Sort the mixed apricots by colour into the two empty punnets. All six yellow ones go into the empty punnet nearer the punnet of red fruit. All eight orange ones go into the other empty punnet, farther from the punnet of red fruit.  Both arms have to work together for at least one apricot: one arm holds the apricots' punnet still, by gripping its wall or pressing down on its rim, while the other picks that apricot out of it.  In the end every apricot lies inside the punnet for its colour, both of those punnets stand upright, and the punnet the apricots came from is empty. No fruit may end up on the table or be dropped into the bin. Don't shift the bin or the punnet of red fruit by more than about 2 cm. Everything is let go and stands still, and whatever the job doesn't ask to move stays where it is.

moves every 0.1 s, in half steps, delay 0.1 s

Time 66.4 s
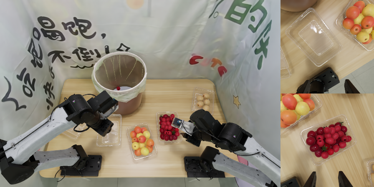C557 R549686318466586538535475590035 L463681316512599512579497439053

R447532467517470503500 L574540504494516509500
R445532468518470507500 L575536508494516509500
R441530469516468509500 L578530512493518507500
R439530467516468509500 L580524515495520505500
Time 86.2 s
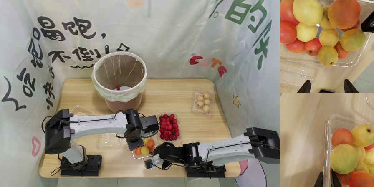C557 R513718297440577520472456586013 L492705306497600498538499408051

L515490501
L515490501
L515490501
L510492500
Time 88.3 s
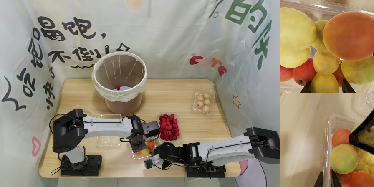C557 R513718297440577520472456586013 L496718307502600499539499408043

L486514501499502504492
L488514500499502504492
L489510498499502504492
L491508498499500504492
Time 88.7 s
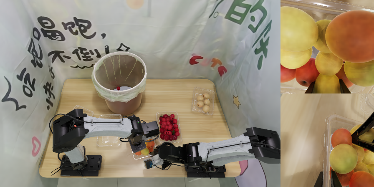C557 R513718297440577520472456586013 L496719307501600500538500408034

L491506498499500504495
L491506498499500504495
L498492498499500504506
L504478501
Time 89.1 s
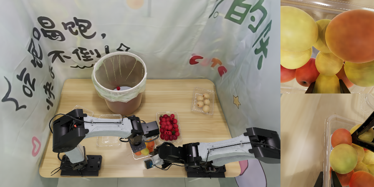C557 R513718297440577520472456586013 L495719307501600500538500408033

L501442504
L497406507
L476390521508502498500
L454388535516504497500
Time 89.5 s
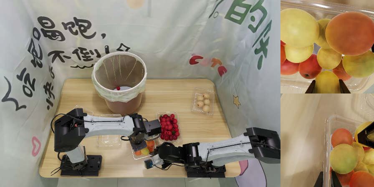C557 R513718297440577520472456586013 L496714308498600499538500407033

L433400545520504496500
L431412552524506497500
L429436556526508499500
L426456559528508499500
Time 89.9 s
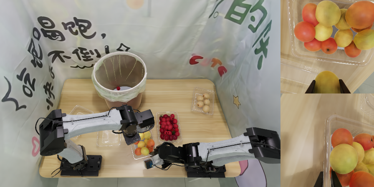C557 R513718297440577520472456586013 L488702314500600506537505407033

L420480560529508501500
L424494561528508499500
L433498566529510494500
L444498568531512492500
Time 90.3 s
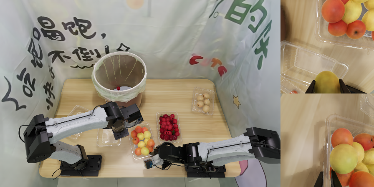C557 R513718297440577520472456586013 L474702321498599515535515408033

L469490553527510491500
L477486551527512491500
L479488549527510491500
L475490548525508491500
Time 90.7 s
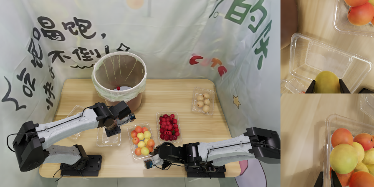C557 R513718297440577520472456586013 L465705328499597522532521408033

L483484540523506492500
L491480538521506492500
L493480536519504492500
L490482534517502493500
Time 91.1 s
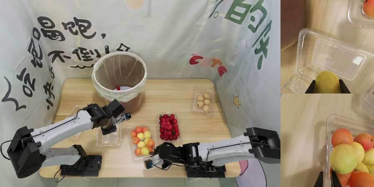C557 R513718297440577520472456586013 L461707331500596527530526408033

L492482530517502493500
L493480528515502493500
L495480527515502493500
L495480527515502493500
